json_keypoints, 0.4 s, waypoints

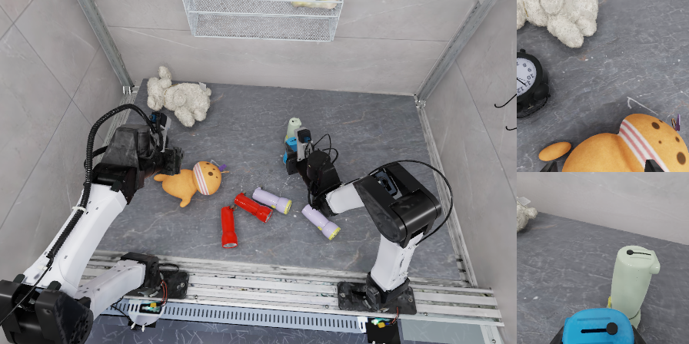R 420 -72 99, 90 37 -21, 39 -92 2, 38. L 307 267 187, 71 -11 -70, -13 -99 2, 61. Camera -113 8 840, 50 3 -87, 6 -100 1
{"right": {"points": [311.2, -117.1, 124.6, 408.3, -45.4, 98.8, 430.8, -98.9, 99.9]}, "left": {"points": [221.8, 280.4, 270.3, 301.7, 227.1, 187.8, 312.2, 307.3, 185.8]}}

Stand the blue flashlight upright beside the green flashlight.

{"right": {"points": [308.9, -120.8, 125.5, 415.6, -69.7, 103.1, 422.7, -88.4, 103.2]}, "left": {"points": [222.5, 281.7, 272.2, 301.5, 232.5, 186.1, 309.4, 314.1, 185.7]}}
